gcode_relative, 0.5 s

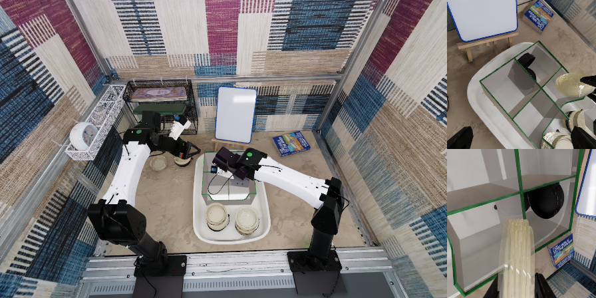R 293 -29 217, 53 -9 -85, 83 -15 53, 24. L 369 174 306, 36 -68 -64, -68 -66 32, 92. Camera -138 43 891, 64 0 -77, -3 -100 -2

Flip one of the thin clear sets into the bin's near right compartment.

T1 G91 G1 X3.2 Y2.2 Z-62.6 A-0.5 B1.9 C2.0 S10.0
T2 G91 G1 X0.0 Y0.0 Z0.0 A0.0 B0.0 C0.0 S92.4
